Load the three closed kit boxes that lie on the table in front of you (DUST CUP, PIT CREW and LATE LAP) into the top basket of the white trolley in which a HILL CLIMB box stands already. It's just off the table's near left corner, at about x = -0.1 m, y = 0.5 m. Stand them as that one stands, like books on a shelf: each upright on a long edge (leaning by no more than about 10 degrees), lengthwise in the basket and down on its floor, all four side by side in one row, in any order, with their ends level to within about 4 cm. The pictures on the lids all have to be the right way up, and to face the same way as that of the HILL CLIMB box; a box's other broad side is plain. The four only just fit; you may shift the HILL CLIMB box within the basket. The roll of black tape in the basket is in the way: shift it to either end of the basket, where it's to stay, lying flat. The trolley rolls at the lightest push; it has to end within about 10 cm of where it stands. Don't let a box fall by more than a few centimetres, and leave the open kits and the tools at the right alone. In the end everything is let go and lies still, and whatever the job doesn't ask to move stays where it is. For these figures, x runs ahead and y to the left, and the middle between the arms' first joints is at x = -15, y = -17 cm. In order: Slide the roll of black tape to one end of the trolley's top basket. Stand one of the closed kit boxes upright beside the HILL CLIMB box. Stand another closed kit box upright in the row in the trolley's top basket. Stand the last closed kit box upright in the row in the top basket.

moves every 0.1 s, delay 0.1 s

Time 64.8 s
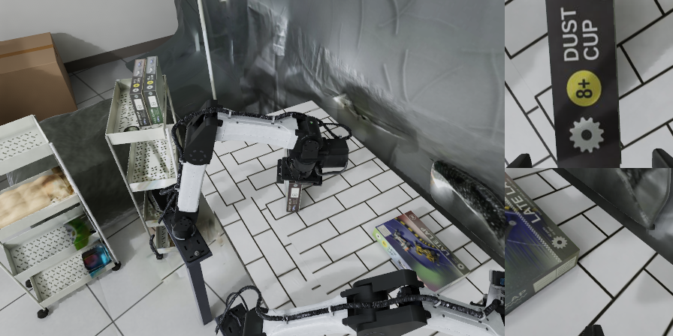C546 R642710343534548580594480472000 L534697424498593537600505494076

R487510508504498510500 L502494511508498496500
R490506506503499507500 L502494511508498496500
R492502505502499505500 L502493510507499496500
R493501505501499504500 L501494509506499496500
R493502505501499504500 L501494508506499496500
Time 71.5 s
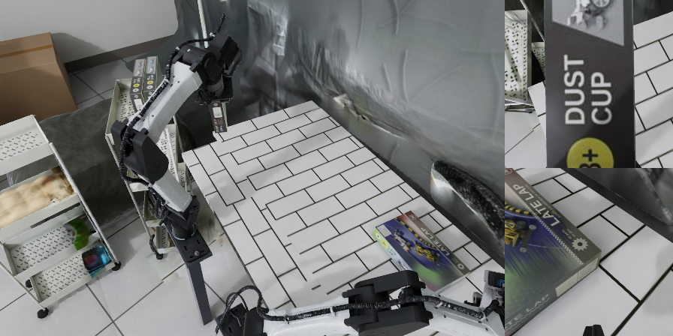C546 R639712346528548583596490473000 L472654469495579561599497512034

L435445514512494500500
L434447513512492500500
L433452513512491501500
L432457515511490501500
L430467517509491501500
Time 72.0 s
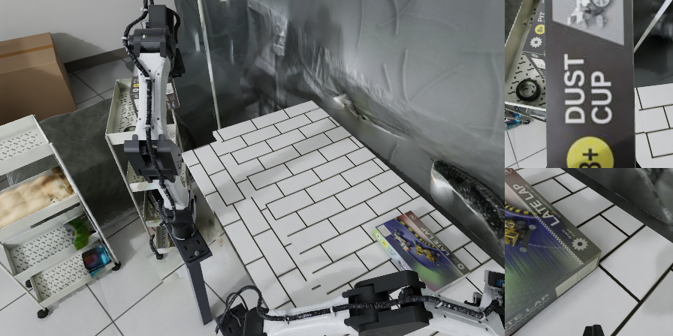C546 R639712346528548583596490473000 L437636471476572565593497538034

L428472518509491501500
L428483523507497501500
L428492528507502501500
L434507540505514500500
L439516552504524500500
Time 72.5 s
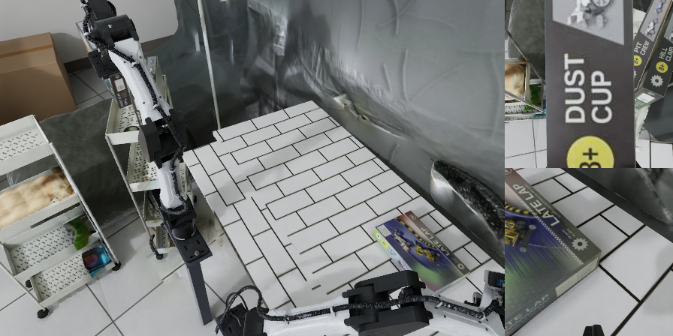C546 R639712346528548583596490473000 L403635471462575555581498558034

L454523567505537501500
L466526575506546502500
L487520574508545502500
L502512569509539503500
L516503557509528502500
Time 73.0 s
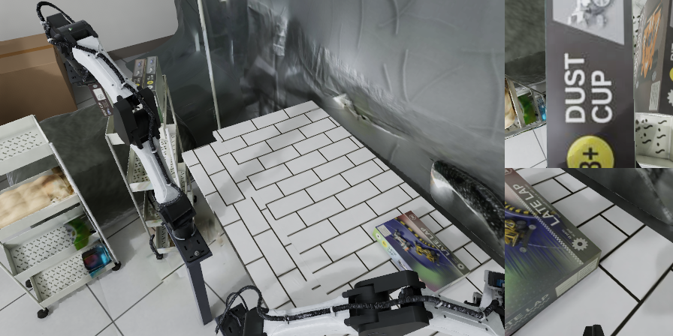C546 R639712346528548583596490473000 L383654488486582555595497530034

L524497551509519501500
L526494546509513499500
L521494541509509498500
L511494532509506498500
L506493526509504498500
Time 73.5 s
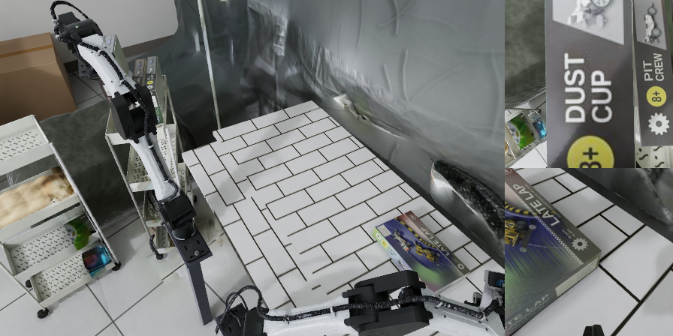C546 R639712346528548583596490473000 L389657499494583556599498513034

L507495518506504497500
L511498513504504495500
L511498513504504495500
L510498514505504496500
L508496516506504496500
